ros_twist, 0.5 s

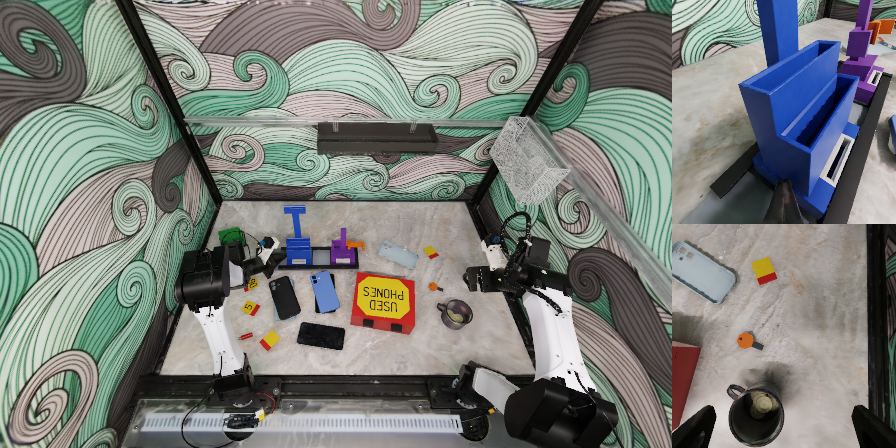R 266 -367 190, 52 2 -85, 6 -100 1, 93. L 428 245 40, 56 -77 -31, -80 -60 4, 0. Camera -120 60 894, 64 0 -77, 0 -100 1

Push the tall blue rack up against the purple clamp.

right_twist: {linear: {x: 0.000, y: 0.000, z: 0.000}, angular: {x: 0.00, y: 0.00, z: 0.00}}
right_gripper: {position: 0.093}
left_twist: {linear: {x: -0.004, y: -0.071, z: -0.005}, angular: {x: -0.01, y: 0.02, z: -0.02}}
left_gripper: {position: 0.000}
